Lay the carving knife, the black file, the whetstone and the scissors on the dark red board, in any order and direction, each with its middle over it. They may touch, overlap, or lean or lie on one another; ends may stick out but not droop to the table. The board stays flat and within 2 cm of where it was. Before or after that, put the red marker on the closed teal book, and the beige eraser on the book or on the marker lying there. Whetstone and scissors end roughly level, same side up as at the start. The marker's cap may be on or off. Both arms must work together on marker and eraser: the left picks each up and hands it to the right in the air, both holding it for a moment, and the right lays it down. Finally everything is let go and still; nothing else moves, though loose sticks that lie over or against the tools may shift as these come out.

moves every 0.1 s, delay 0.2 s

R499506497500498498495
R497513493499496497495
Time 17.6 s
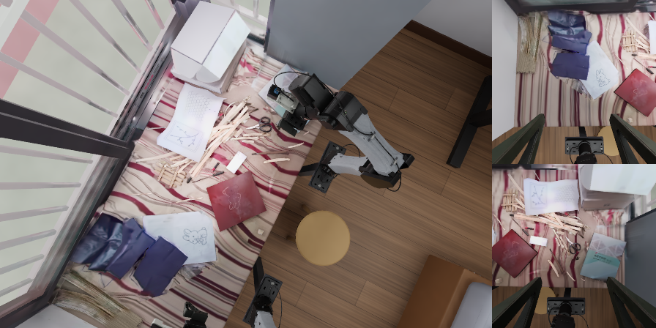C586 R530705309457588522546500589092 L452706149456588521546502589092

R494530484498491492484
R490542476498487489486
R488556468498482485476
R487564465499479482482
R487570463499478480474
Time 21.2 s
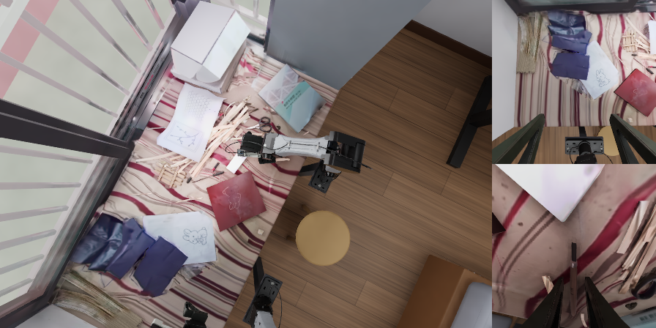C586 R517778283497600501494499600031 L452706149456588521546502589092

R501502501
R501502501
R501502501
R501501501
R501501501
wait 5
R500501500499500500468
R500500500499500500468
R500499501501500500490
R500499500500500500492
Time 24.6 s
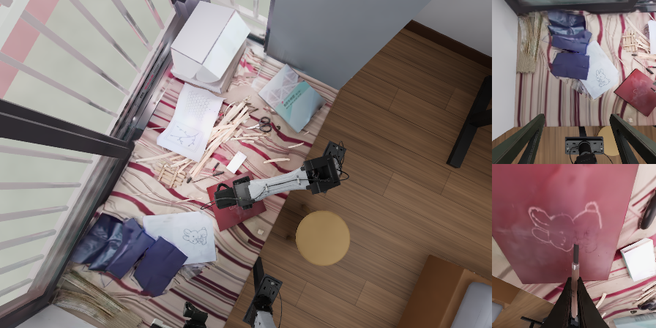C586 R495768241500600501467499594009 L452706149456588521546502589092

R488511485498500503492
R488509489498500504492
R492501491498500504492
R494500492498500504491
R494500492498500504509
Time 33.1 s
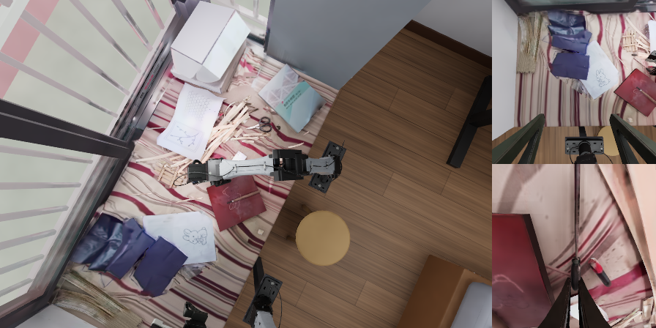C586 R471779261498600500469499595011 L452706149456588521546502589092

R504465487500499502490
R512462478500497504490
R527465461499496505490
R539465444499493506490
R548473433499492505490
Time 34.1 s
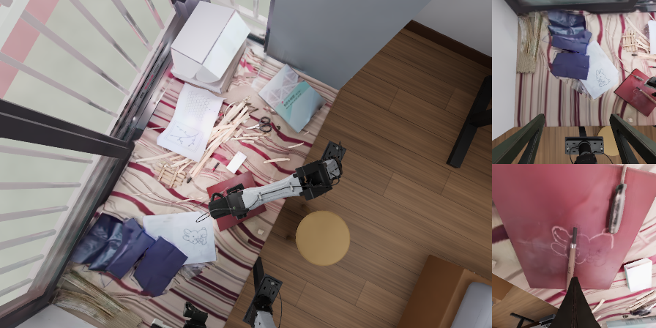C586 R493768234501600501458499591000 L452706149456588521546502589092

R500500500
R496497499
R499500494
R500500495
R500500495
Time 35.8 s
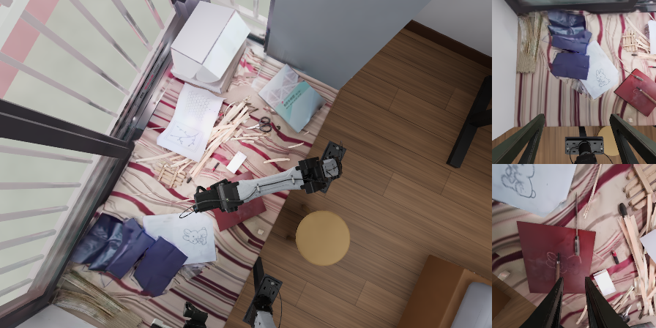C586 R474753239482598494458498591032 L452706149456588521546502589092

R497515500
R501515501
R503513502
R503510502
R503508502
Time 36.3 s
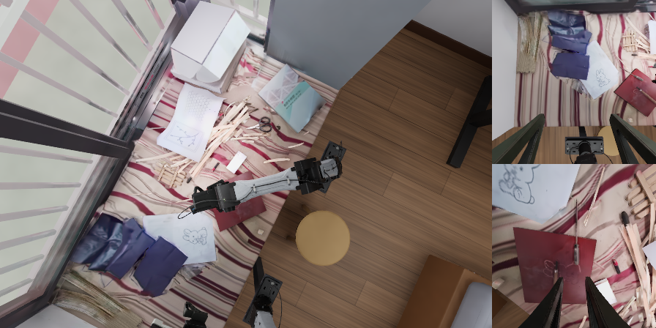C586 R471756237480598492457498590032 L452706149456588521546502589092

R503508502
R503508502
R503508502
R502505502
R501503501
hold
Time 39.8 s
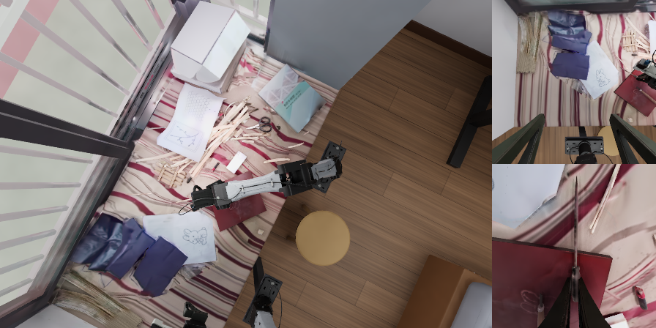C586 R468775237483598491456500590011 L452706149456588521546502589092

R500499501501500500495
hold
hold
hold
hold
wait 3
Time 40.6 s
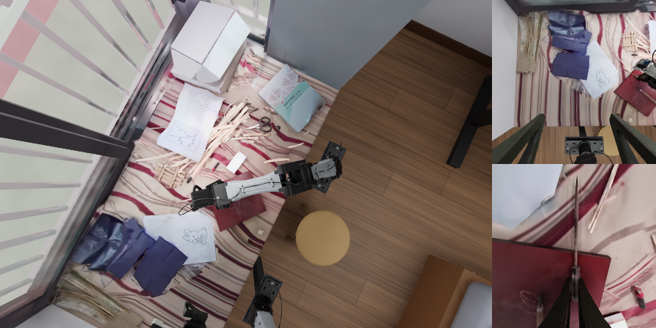C586 R467775238482598492456499590011 L452706149456588521546502589092

R499496500
R497493499
R499484498
R501475496
R516471491498500502490
R528467484498501504490
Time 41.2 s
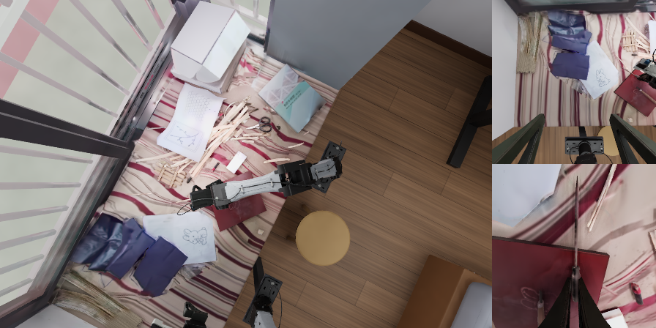C586 R468774238485599493456499590011 L452706149456588521546502589092

R549468474498500504490
R560470464497500506490
R559482466497501505490
R554494472497502503490
R537508484498503502490
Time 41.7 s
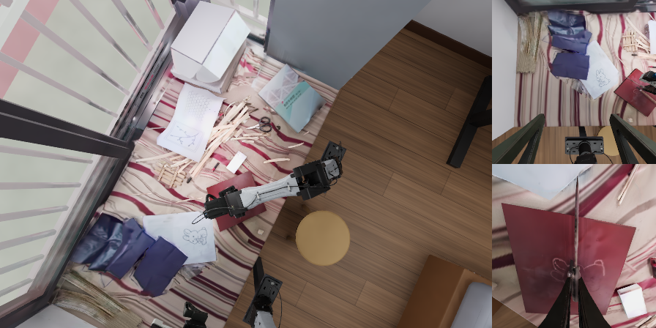C586 R483768230485599493455499589011 L452706149456588521546502589092

R525515491499503502490
R514515497499503502490
R510512499
R508507500
R509505501
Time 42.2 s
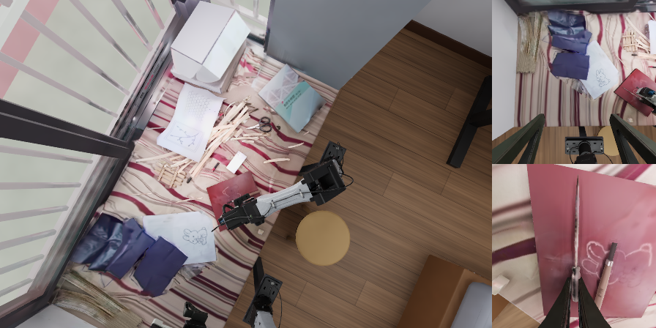C586 R494774224483598493457499590011 L452706149456588521546502589092

R509505501500500500508
R510505501
R510505501500499499514 L505504504500500499500
R510505501500499499506 L509507507499499498500
R510505500500499499509 L523518517498498495493
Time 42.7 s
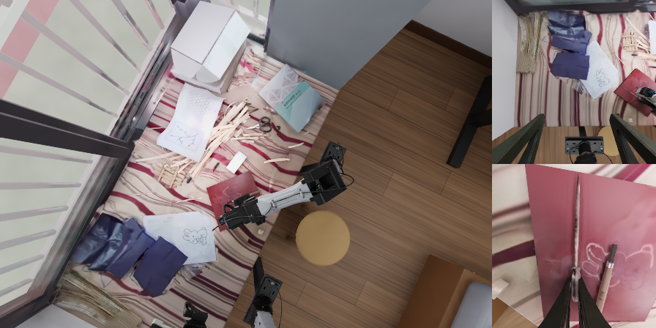C586 R494774225481598493458499591014 L452706149456588521546502589092

R511505499499499498505 L534525524497496494493
R509502498499499497505 L545532531496494492489
R508499496499499496500 L548536534495490491492
R506486497499498496500 L549540534495487490489
R504474497499498497500 L549542533495485490492
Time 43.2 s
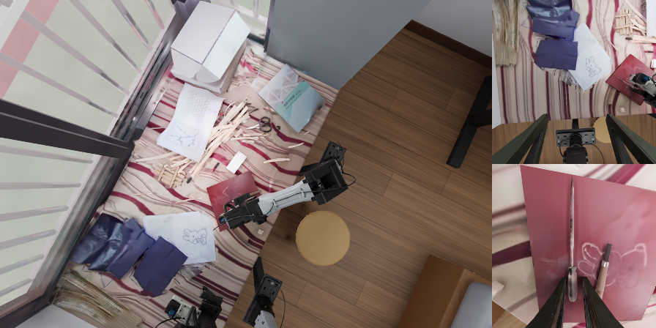C586 R493774225478597494459497591025 L466716161467592519551501586080

R497461509499494499507 L549541534495484490489
R486449520498491503507 L548540536495483491493
R477446540498484504514 L548543538494483490489
R470447560499480505511 L549545538494483489492
R468454572500475504518 L551545538494484489489
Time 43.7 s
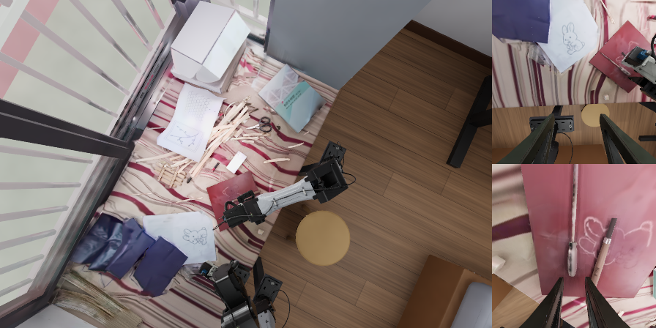C586 R499770230492600497454499589034 L489732178482598509548501588062

R470459576501470503513 L554545538495486488492
R472467571502469503516 L550545534495487489491
R474478566502469501510 L545545528495489489495
R480495549503474500508 L532540517495491492500
R483505537503479500500 L522536508496493494500
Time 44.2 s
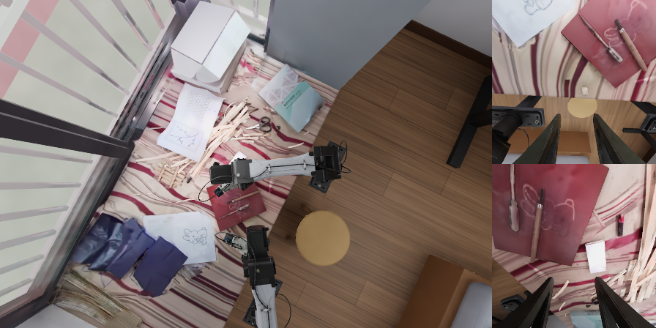C586 R491757259497600497435500576062 L510750195495600501538501592046

R488510521502485502500 L513527501497495496500
R489512512501491503500 L508520498497497498500
R491509509501495503500 L505512497497498499500
R498510508 L504508498
R498507508 L503506498
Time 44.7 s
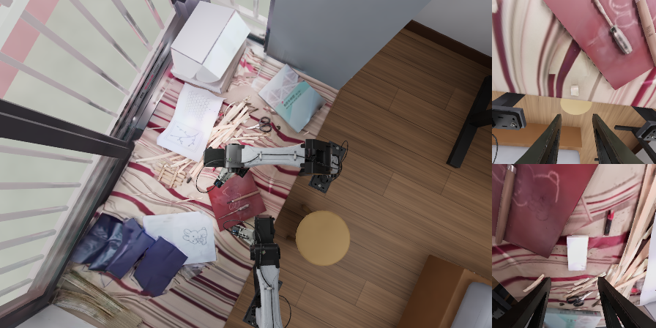C586 R487760268498600498421500562067 L516761199501600499532501595045

R498504508 L503506498
R499502508 L503506498
R498502508 L503506498
R498502508 L503505498
R498501508 L502503499
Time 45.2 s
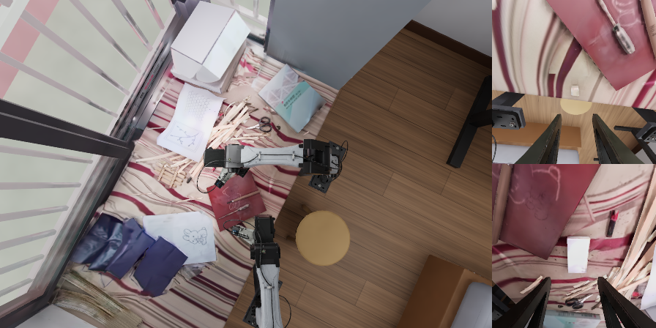C586 R487762268499600498420500560067 L516761199501600498531502595045

R498501506
R498500504
R498500502
R498499501
R498498500
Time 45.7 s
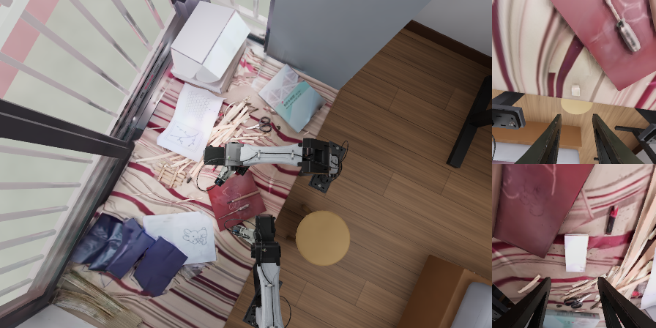C586 R487763270499600499420500560067 L517762199501600497531503595045

R498498500
R498498500
R498498500
R498498500
R498498500
R498498500
R498498500
R499505500 L500507499
R499512499 L499515498500499500500
R501524499 L499525496499498500500
R508536498500501497500 L498531495499497499500
R513538498499501495500 L498528495499497499500
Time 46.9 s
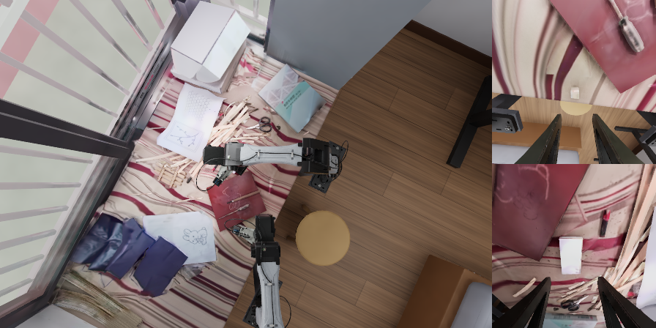C586 R484763270495600499420496560067 L517766199501600498531502595045

R514532498499501494500 L498521495
R512524498499501495500 L497515498
R510522498499501496500 L497514499
R511520497499501496500 L497511499
R511518496499501496500 L496509498
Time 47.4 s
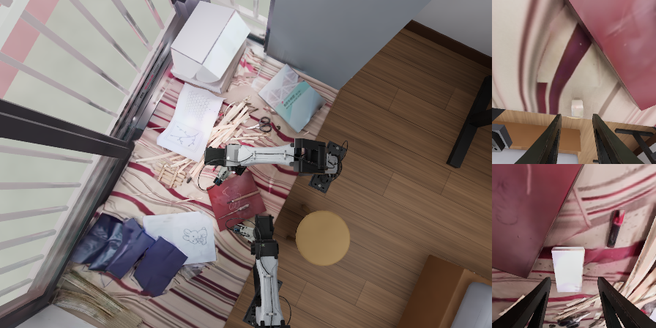C586 R484773270495600499420496560067 L517776198502600498530501595045

R511514496499501496500 L496504500
R511511496499501496500 L496502500
R511509496499501496500 L497500500
R511509496499501496500 L497500500
R511509496499501496500 L497500500
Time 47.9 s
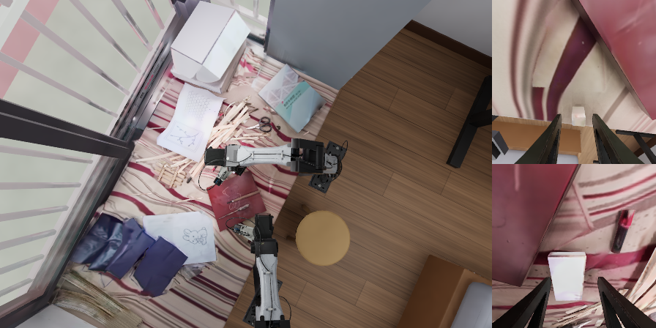C586 R484776270495600499420497560067 L517779198502600497530502595045

R511509497499501496500 L497500500
R509507497 L497500500
R505504497 L497500500
R502501497 L498500500
R501500498
hold
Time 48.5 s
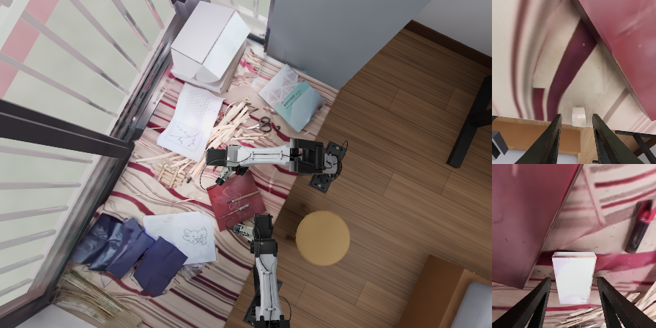C586 R486778270498600499421499561067 L517779198502600497529502596045

hold
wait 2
R500500500500500500465 L500500500500500501464
R500500500500500500465 L500500500500500500464
R500500500500500500483 L500500500500500500484
R500500500500500500490 L500500500500500500494
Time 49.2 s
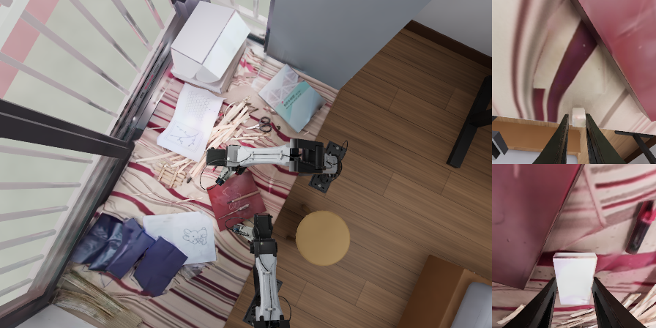C586 R487778270498600499421500562046 L517779198502600497529502596020

R500500500501500500490 L500500500500500500494
R500500500501500500490 L500500500500500500494
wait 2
R499497501
R497493501
R495481499
R493469498
R483460485501500504490
R475455473501499507490
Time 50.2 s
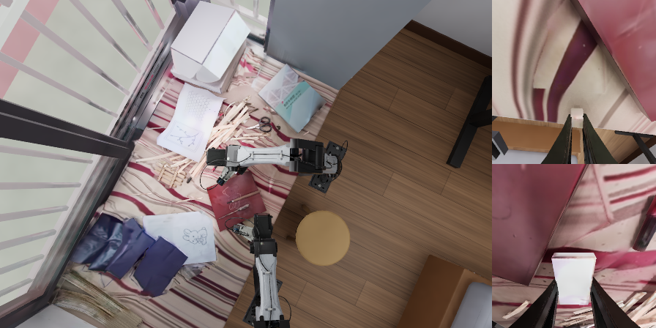C586 R489778270503600498422503562043 L517779198502600497529502596015

R468462450500500508490
R464472436500501507490
R463486432500502505490
R467496436500503504490
R474506454500504504490
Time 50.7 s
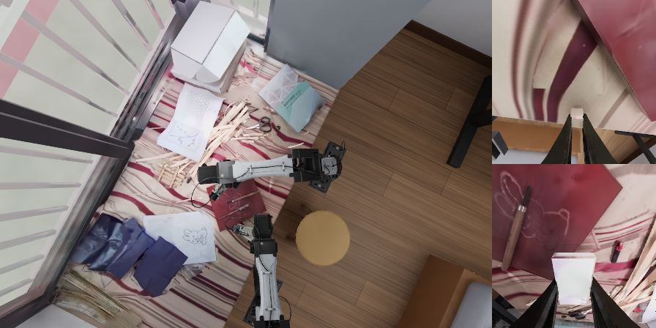C586 R481766254501600499420501560043 L517779198502600497529502596015

R480511470499505504490
R485512485499504504490
R486512493499503505490
R489506495499501505490
R495504496
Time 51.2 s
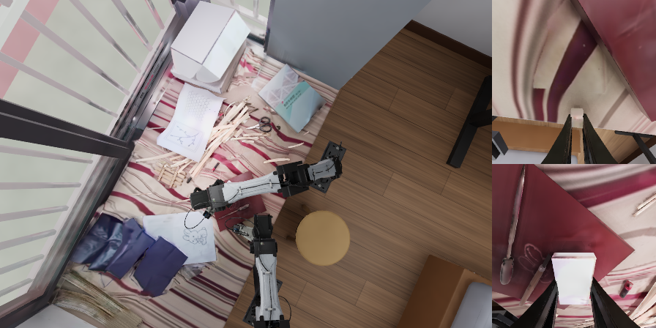C586 R475773239501600499422501562043 L517779198502600497529502596015

R499502497500500501508
R498500497
R498499497500499501514
R497499497500499501505
R497499497500499501508
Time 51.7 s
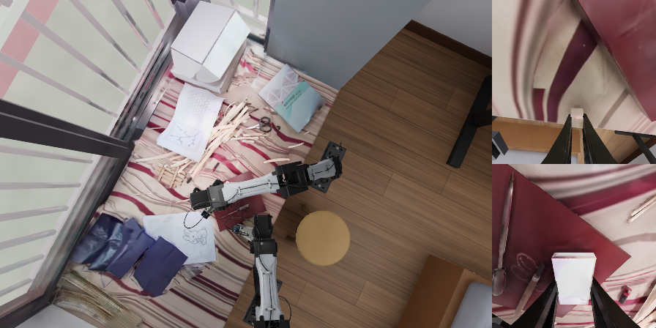C586 R474775239499600499423500563046 L517779198502600497529502596015

R497499497500499501505
R496495497500499501505
R495491497
R494477498499499502500 L500497502
R494464500498500504500 L500494503
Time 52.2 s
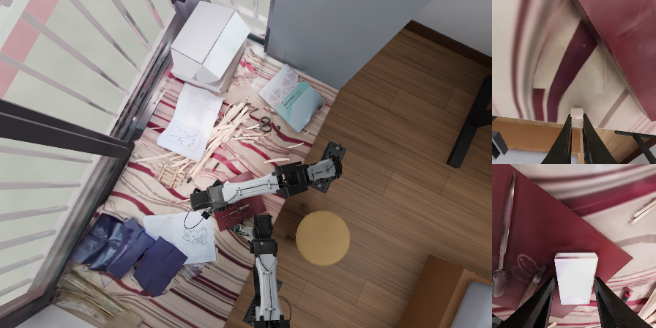C586 R474775238499600499422500563056 L517779198502600497529502596015

R501454505491499509500 L499483506501500500490
R508445510485497513500 L498472510504501499490
R521438518474495519494 L492461524513502497490
R524436528466494525494 L488453534522503494490
R533442532461492526492 L482449548533506490490
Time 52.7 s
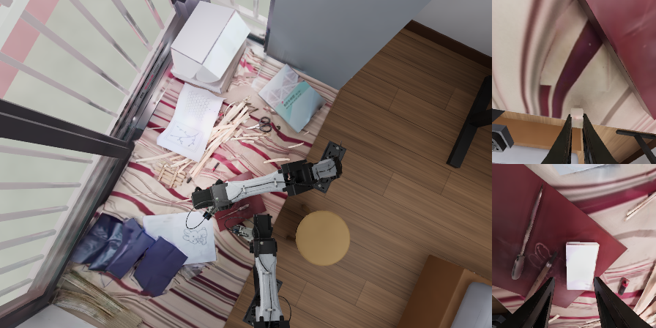C586 R477767239495599491421501562055 L516777197503600495528504596015

R538450527458489526495 L480449559541509487490
R540454520457486527493 L479452563544511485490
R539452516456485529495 L483454560543514484490
R532453508459485530494 L487456556542515483490
R524454502462486531500 L490459554542516483490
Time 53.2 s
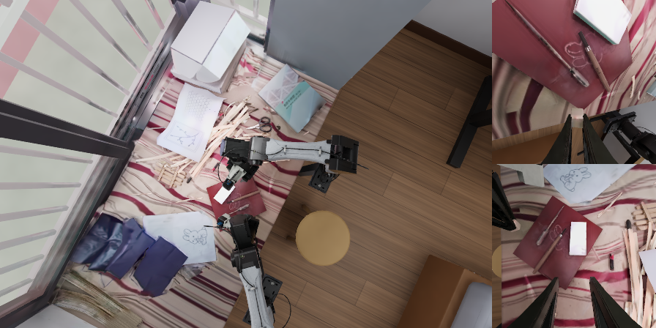C586 R490751256467579448420506559044 L504762218514591540526458587015

R514462491471489526500 L494467547537516483490
R507470485479492521500 L497474539531516483490
R503479484487495514500 L503481526522514485490
R502484486492497509500 L506483517515511487490
R502486491495499505500 L508484509509508491490
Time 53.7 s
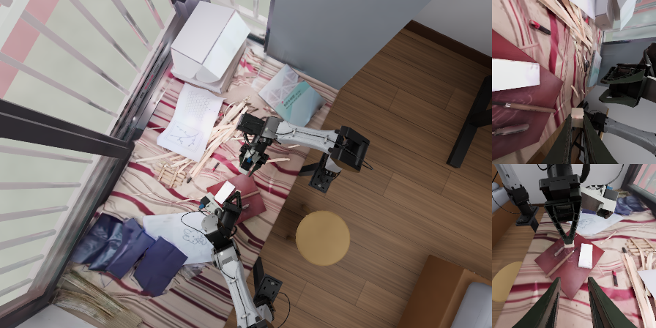C586 R496743259458544421413504548039 L494749240533553578524415547015

R504487492496499503500 L507485505506505495490
R505486495497499503500 L505487503504504498490
R505487496497499503500 L503489503503503499490
R505487496498499503500 L502490503503502499490
R505487496498499503500 L501490503503502500490
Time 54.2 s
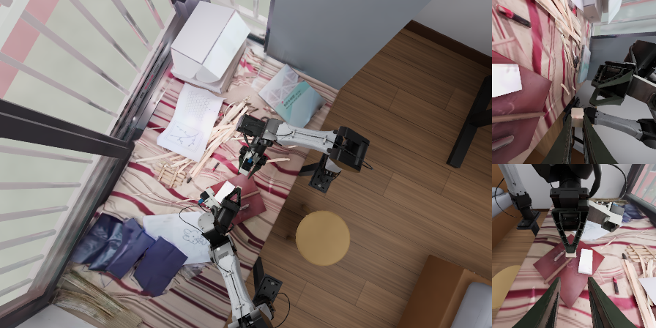C586 R496742257457539419412503547039 L495747243542543580519410539015

R504489497498500503500 L501491503503502500490
R503493498 L500492503
R502498499 L499492503
L498494502
L498497501
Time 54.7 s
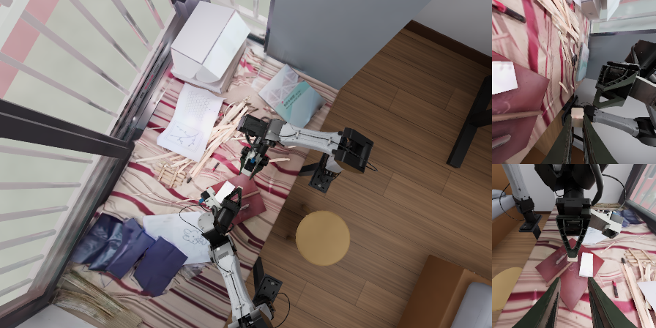C586 R497739256457537418412501547039 L496746243544541580518409537015

L499499501
hold
hold
hold
hold
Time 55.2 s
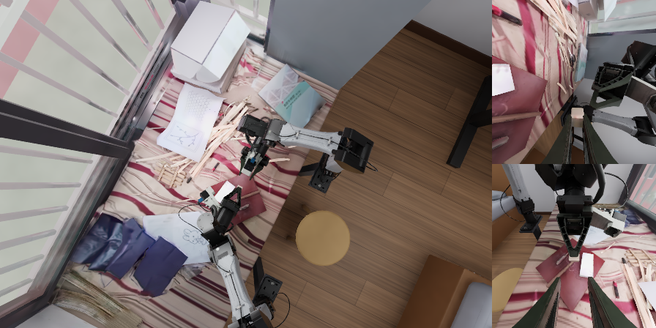C586 R497739256457536417412502547039 L495745243544540580519409536015

R498502496
R495504491
R494507484
R493510480500501496500
R494511482500502494500
R494511484500503493500
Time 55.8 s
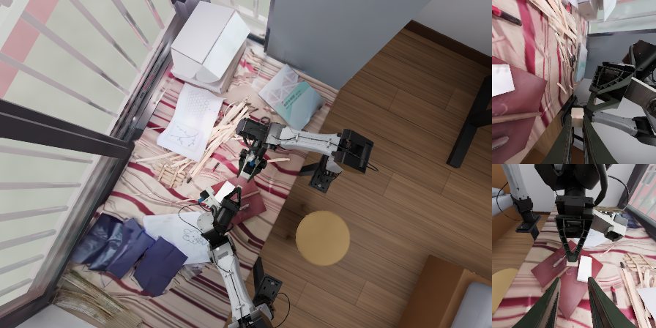C586 R495740253456535417411497546039 L495745244544540580519409536015

R495509489500503494500
R495508492500503495500
R497507496501502496500
R498506498501502496500
R499505500501501497500
